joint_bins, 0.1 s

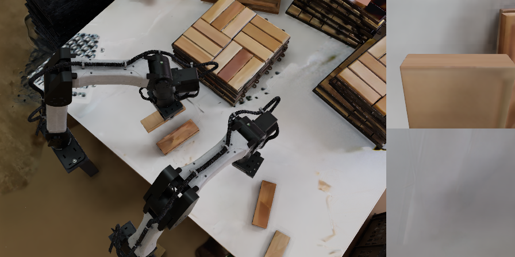R joints 5 118 103 -75 0 -15, 396 -195 98, 0 0 -100, 34 -94 0, 84. L joints -27 111 93 -72 0 -25, 327 67 102, 1 0 -100, -3 -100 0, 46. Camera 112 -355 1125, 22 30 -93, 80 -60 0

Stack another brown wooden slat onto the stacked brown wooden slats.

123 130 132 126 128 121 229 125 131 131 128 128 125 88
